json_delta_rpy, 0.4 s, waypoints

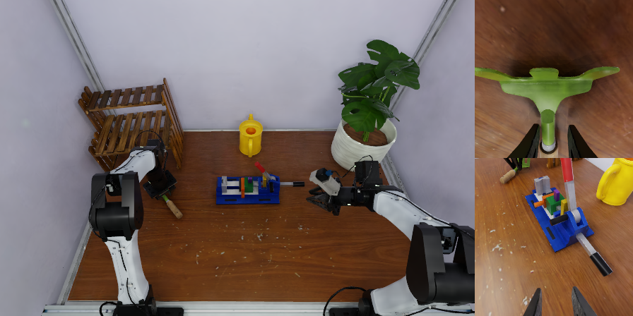R 336 -187 128, 34 76 -55, 91 -41 -1, 30. L 402 322 23, 2 -2 -100, 64 -76 3, 30. Camera -108 43 882, 63 1 -78, 0 -100 -1

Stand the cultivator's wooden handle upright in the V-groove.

{"right": {"position": {"x": -0.1, "y": 0.0, "z": 0.0}, "grip": 0.34}, "left": {"position": {"x": -6.1, "y": 1.9, "z": -8.3}, "rotation": {"roll": 0.5, "pitch": 1.1, "yaw": 0.8}}}
